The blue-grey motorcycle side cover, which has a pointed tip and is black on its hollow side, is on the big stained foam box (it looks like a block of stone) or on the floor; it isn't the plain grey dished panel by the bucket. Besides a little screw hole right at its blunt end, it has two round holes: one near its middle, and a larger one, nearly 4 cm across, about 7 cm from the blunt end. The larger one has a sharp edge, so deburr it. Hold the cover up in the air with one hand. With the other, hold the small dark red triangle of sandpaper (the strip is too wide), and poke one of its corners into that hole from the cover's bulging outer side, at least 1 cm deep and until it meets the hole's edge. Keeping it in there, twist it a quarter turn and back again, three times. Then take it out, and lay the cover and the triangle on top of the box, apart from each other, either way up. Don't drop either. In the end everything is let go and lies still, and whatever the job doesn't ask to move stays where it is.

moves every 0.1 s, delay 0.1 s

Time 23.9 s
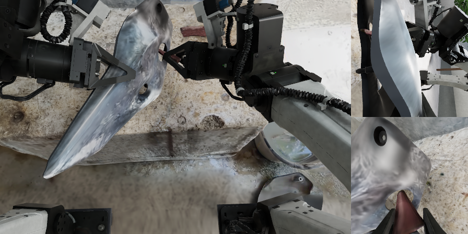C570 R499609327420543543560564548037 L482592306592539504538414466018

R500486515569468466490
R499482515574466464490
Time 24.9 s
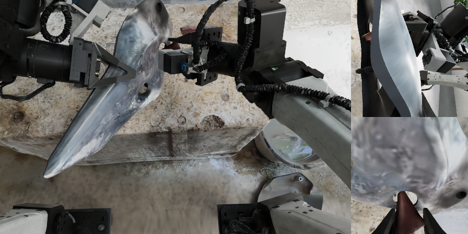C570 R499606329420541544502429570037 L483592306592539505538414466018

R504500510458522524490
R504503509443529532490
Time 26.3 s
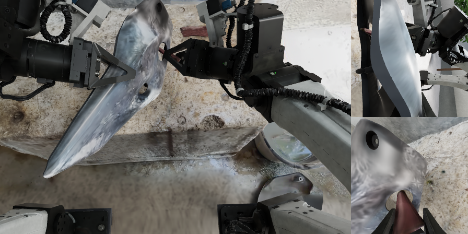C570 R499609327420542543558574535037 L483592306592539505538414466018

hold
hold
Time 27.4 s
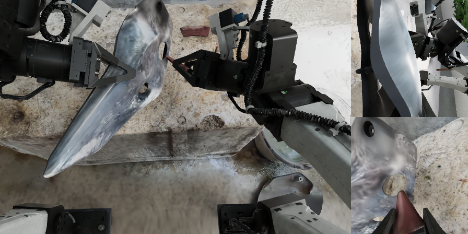C570 R505610322422541548558575531037 L483591306592538505538414465018

R524517522520503485490 L491514528494495498490
R517529532526502480490 L486523537491493497490
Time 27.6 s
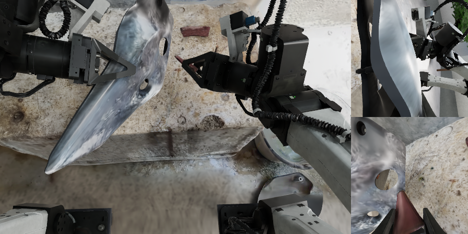C570 R509612323425542552562572532037 L482591308593537506537414464018

R514537540530502475490 L484528544489493496490
R517538547533505473490 L483528547488492495490
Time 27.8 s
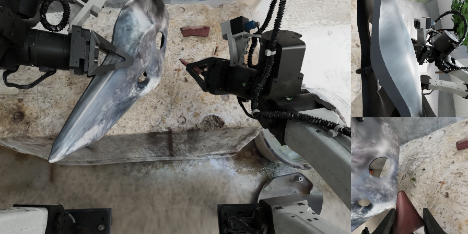C570 R512619325428545554567565536037 L480594315593536507536413468018

R521526550537504471490 L482521551489492494490
R524517553540504469490 L480514552490491493490
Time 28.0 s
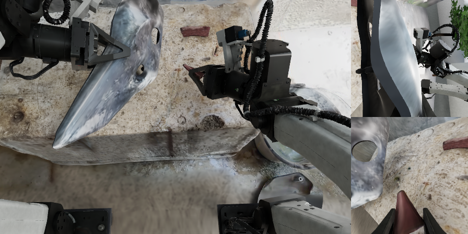C570 R514630329435549558575552540037 L478598323594534509535410473018

R524514551539503470490 L481519545491491494490
R525518547536504471490 L483527537491492495490
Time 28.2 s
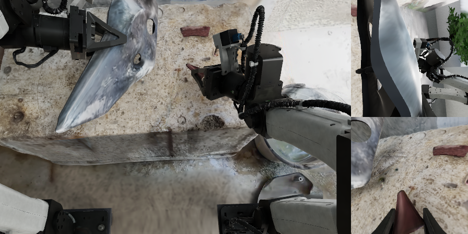C570 R517636335441550564581537546037 L475600332594531512534409477018

R520518536529503478490 L489535521491494496490
R515514528524503484490 L493537513492496498490
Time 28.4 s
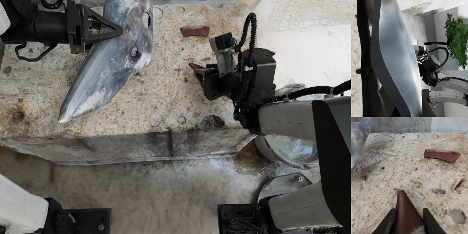C570 R519643339447550568584521550037 L473604337594529515532408479018

R511505523520503490490 L496533504493497499490
R509500521517503493490 L497533499493498499490
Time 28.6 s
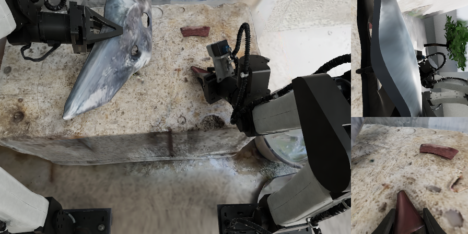C570 R520649340450550571585513551037 L472607340594529516532407479018

R507498518514503495490 L497533496491498499490
R507501514511503496490 L497532496491498499490
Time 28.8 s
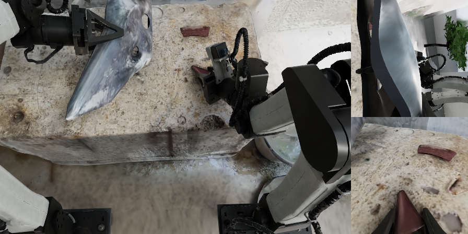C570 R521650342451547573585508552037 L472609340594528517531408479018

R507501511508503497490 L497527495491498499490
R507500509506503497490 L497522494491498499490
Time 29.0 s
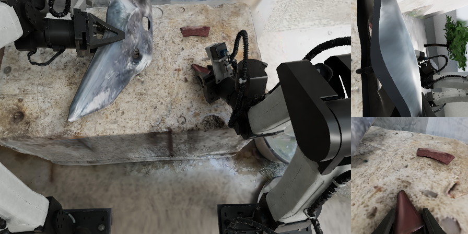C570 R521650343451544575585506552037 L472612341595528517531407479018

R507500507504503497490 L497518494491498499490
R507501507504503497490 L497518494491498499490
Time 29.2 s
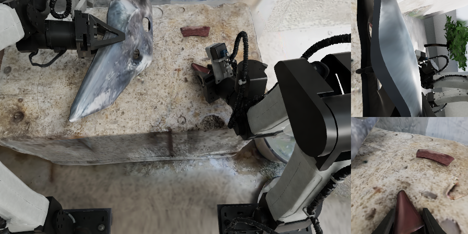C570 R521650343451543576585505552037 L472612341595528517531407478018

R507501507504503497490 L497518493490498499490
R507500507504503497490 L497518493490498500490
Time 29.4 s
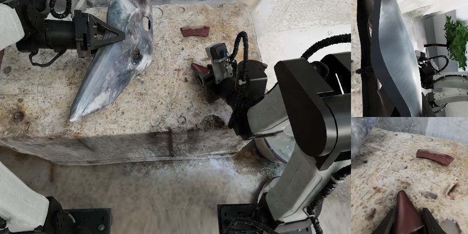C570 R521650343451543576585505552037 L472612341595528517531407478018

R507500506502503497490 L497516494491499500490
R506500504501503498490 L498510496494499500490
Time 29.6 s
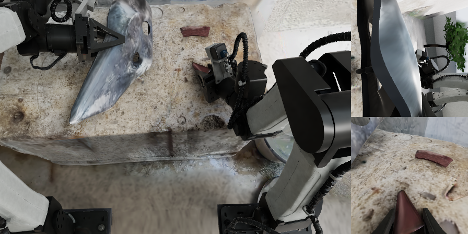C570 R521650344452542577585503552037 L472615340595528516531407482018

R505500504 L499505497496499500490
R503500503 L500502497
